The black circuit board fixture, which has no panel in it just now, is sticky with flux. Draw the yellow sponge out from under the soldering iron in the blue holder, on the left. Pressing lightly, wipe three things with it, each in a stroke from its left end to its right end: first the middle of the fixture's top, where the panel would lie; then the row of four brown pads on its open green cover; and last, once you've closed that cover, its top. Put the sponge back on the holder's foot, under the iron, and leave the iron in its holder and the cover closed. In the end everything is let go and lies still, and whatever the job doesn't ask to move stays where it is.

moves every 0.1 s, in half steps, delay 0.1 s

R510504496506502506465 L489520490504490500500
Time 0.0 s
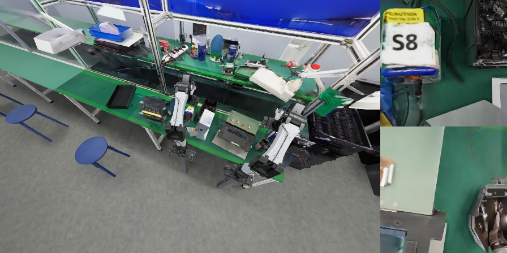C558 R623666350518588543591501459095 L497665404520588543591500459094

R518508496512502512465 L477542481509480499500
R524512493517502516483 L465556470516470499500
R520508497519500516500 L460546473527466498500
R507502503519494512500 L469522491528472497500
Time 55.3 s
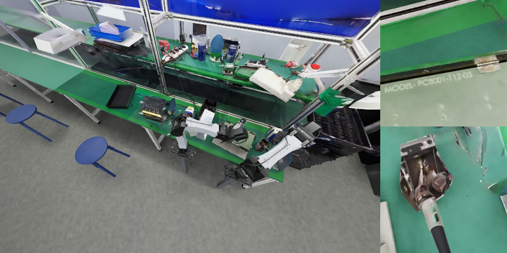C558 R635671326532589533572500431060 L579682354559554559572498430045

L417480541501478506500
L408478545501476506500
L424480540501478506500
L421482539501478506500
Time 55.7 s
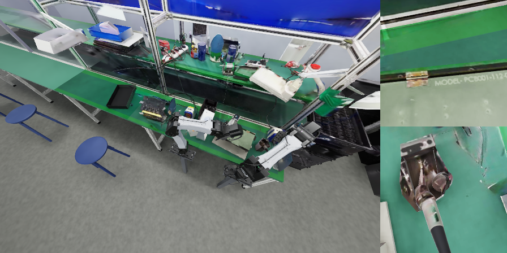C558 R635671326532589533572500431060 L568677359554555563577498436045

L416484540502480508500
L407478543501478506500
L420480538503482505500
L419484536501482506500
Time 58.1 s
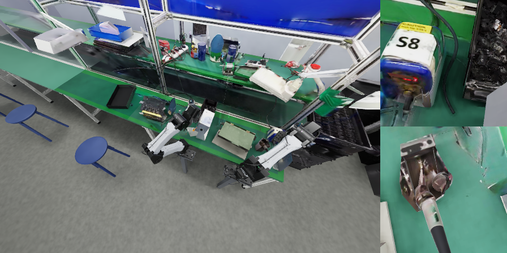C558 R635671326532589533572500431060 L495674383511560579599501486045

L466542507503488498500
L456556508502482496500
L469536507502486496500
L476536507502490496500
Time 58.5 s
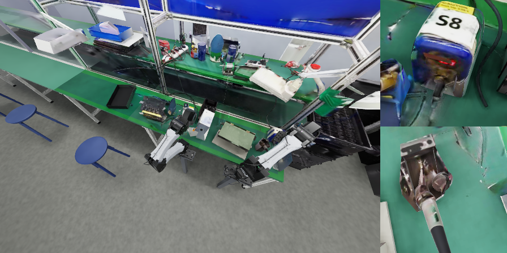C558 R635671326532589533572500431060 L489682383503561579600501496045

L477542509504490495500
L468556508502486496500
L469562507502486496500
L476560510502490496500
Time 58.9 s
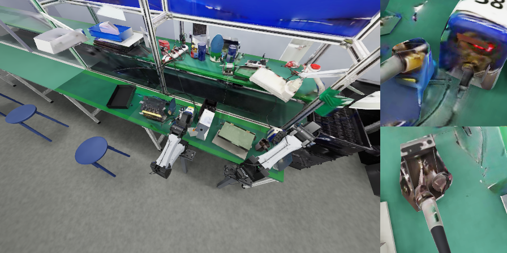C558 R635671326532589533572500431060 L481694383493562578600501508045

L483554510502492496500
L486554511502494496500
L487558513502494496500
L486552511502494496500
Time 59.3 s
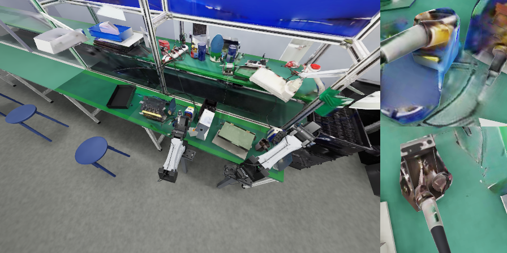C558 R635671326532589533572500431060 L477705383488564576599501515045

L487550510502494496500
L488544512505494497500
L490542514505494497500
L491530512503496498500
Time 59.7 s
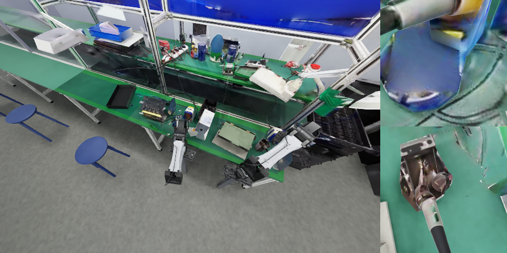C558 R635671326532589533572500431060 L473716382484567573598501521045

L494520513506498499500
L494512513508498498500
L496512512506498499500
L497510511
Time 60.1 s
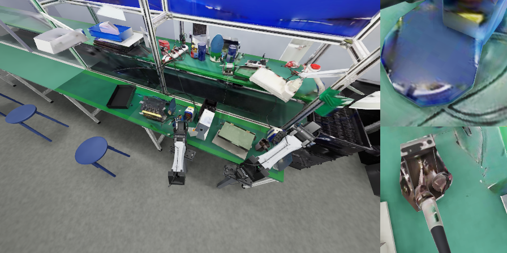C558 R635671326532589533572500431060 L471722383481567571597501525045

L497506511
L497506511506500499500
L496506509506498499500
L499506510
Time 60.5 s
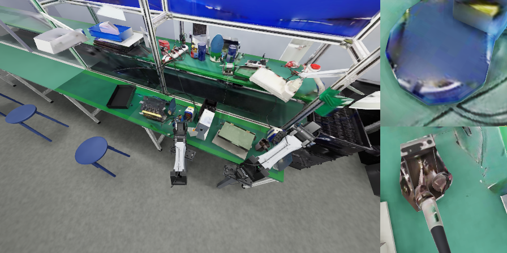C558 R635671326532589533572500431060 L470725383480568571596501526045

L499502510
L501496509
L502492511
L504490510
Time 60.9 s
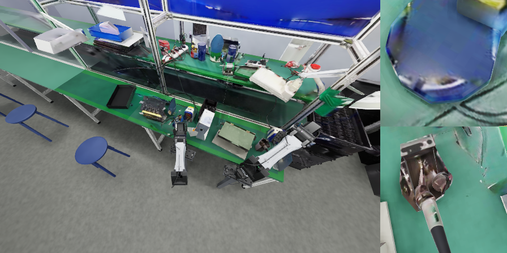C558 R635671326532589533572500431060 L470727383480568571596501527045

L504492510
L504492510
L502492508
L501496506
